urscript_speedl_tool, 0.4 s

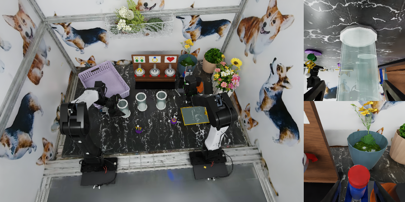R 199 837 701, -2 30 95, 100 0 2, 50. L -200 893 500, 68 73 7, -12 2 99, 86. Camera 977, -2 85 52, 100 2 0

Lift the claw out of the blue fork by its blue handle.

speedl(in_tool([0.000, 0.000, 0.000, 0.00, 0.00, 0.00]), a=5) # right
rq_move(148) # right
speedl(in_tool([-0.004, -0.004, -0.051, 0.01, 0.00, 0.00]), a=5) # left
rq_move(13) # left
